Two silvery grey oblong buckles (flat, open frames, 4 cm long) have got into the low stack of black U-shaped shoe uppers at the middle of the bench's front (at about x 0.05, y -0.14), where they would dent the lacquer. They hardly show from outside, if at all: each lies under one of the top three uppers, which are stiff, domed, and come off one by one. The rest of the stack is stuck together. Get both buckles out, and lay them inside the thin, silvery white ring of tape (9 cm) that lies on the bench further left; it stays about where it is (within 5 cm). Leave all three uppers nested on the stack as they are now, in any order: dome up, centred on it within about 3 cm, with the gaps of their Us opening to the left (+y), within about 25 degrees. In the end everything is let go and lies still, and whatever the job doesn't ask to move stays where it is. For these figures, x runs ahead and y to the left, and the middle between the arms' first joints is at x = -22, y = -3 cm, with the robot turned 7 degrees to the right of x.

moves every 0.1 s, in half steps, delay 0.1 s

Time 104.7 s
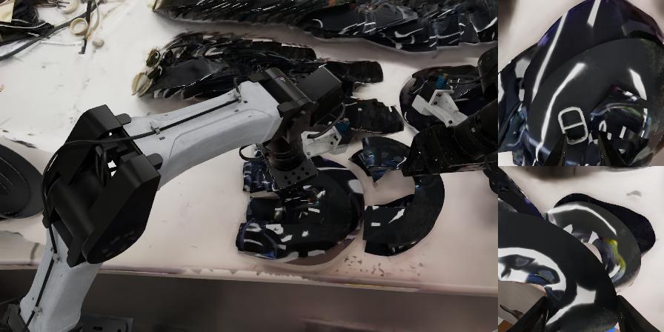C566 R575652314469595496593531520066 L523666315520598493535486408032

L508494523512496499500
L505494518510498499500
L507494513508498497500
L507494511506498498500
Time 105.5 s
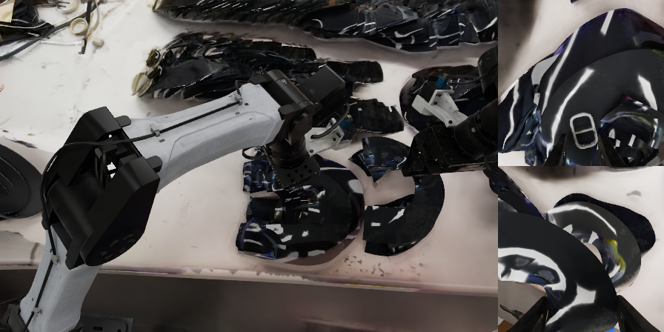C566 R575652314469595496593531520066 L524666318520598500537492408032

L502494502
L502494502
L504494500
L502496500
L502496500
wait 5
L502500498502492500500
L504500500502482500500
L502502500504474502500
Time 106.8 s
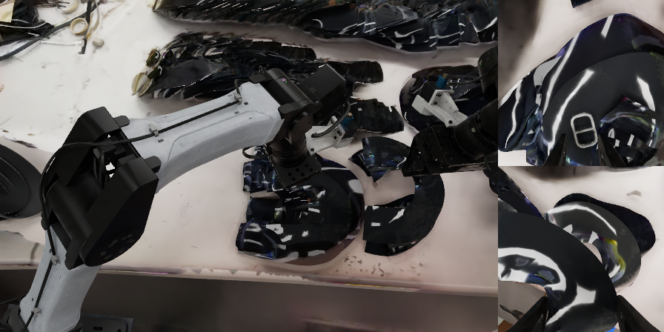C566 R575652314469595496593531520066 L524665319521598501539492408032

L500506500506470503500
L500512496506468505500
L498516496504468506500
L494518498502476506500
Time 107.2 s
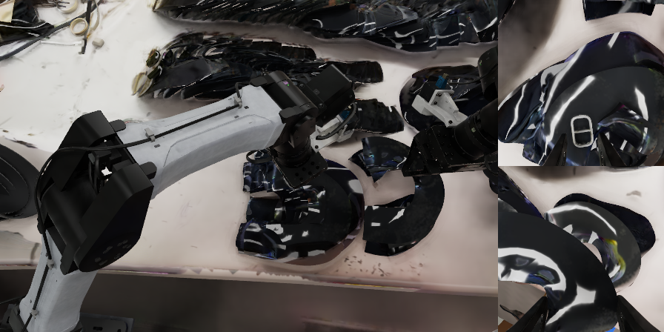C566 R575652314469595496593531520066 L526663319522597506550494414032

L492518501502484506500
L488524499500490506500
L488528497500494506500
L488530495500496506500
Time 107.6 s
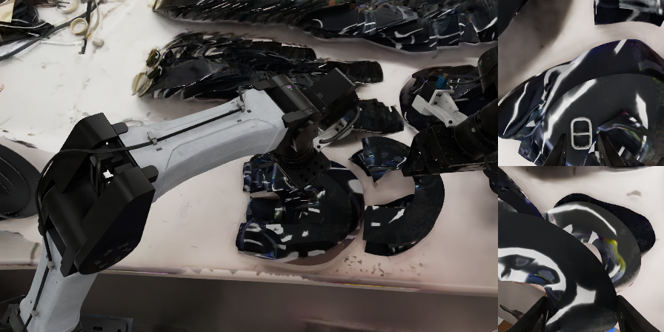C566 R575652314469595496593531520066 L526663319521597509557495418032

L490528495
L492526495
L492524495
L492522495
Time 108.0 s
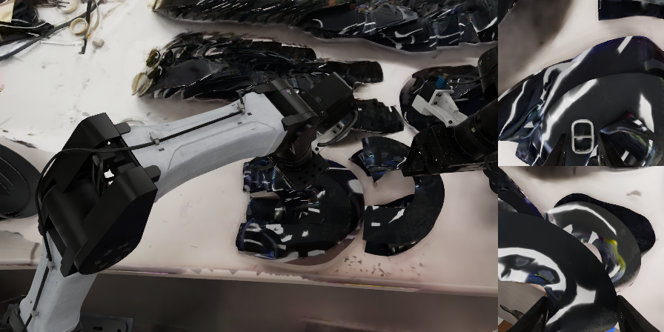C566 R575652314469595496593531520066 L526665319520598509558495419032

L492522495
L492520495
L490520495
L490520495
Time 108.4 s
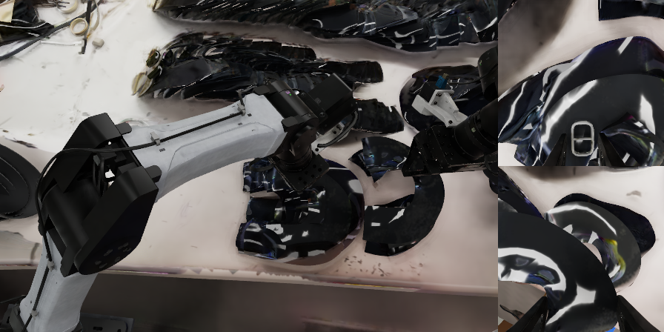C566 R575652314469595496593531520066 L526666319520597509558496419032

L490520495
L492516495
L496510496
L498506500
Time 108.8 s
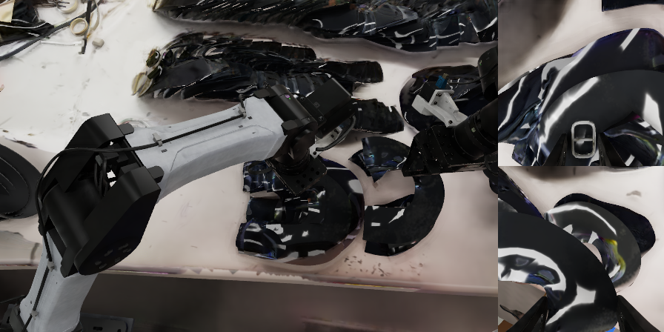C566 R575652314469595496593531520066 L525667318519598509558497419032

hold
hold
hold
L498504500
L498504500
L498504500
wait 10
L500504498
L500506498
L500506498
L500504500
hold
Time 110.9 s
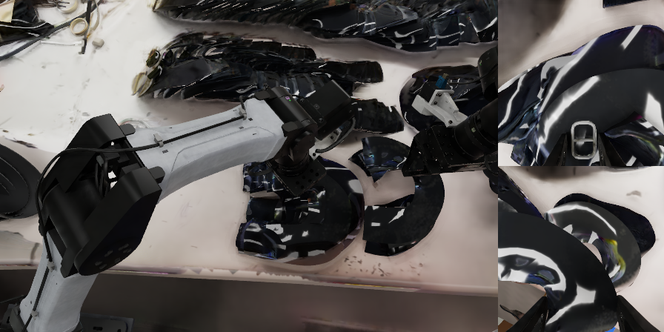C566 R575652314469595496593531520066 L524668318518598509558497419032

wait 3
L500502500498500500495
L500502500498500500495
L500502500498500500494
L502502498500502500494
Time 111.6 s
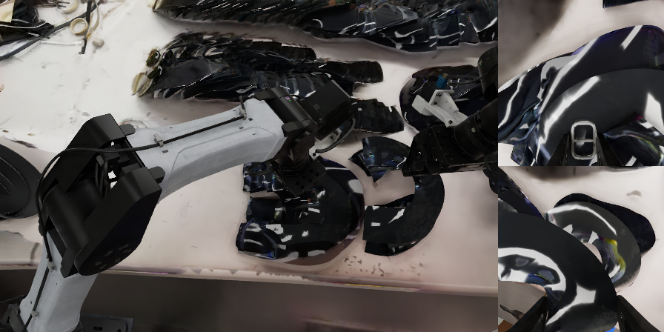C566 R575652314469595496593531520066 L525668318518598509558497419027

L502502500500502500494
L500502500500500500494
L500502500500500500494
L500502500500500500495
